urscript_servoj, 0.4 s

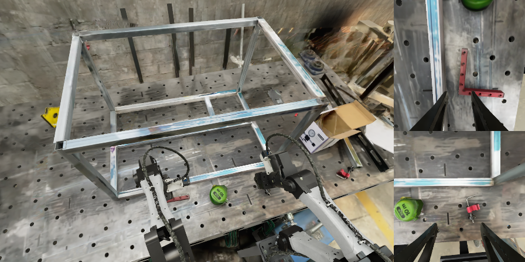R joints 4 63 54 -57 4 8, 252 -205 146, 40 -4 -91, -9 -100 0, 73. L joints 5 104 81 -69 16 100, 325 195 94, -1 -28 -96, -100 7 -1, 42. Camera 58 188 954, 52 -20 -83, -31 -95 3
servoj([0.0646, 1.1073, 0.9379, -0.9864, 0.0678, 0.1396]) # right
rq_move(55) # right
servoj([0.0950, 1.8157, 1.4102, -1.2066, 0.2730, 1.7369]) # left
rq_move(140) # left

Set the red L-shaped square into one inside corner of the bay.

rq_move(53) # right
servoj([0.0951, 1.8264, 1.4216, -1.2476, 0.3016, 1.8208]) # left
rq_move(144) # left
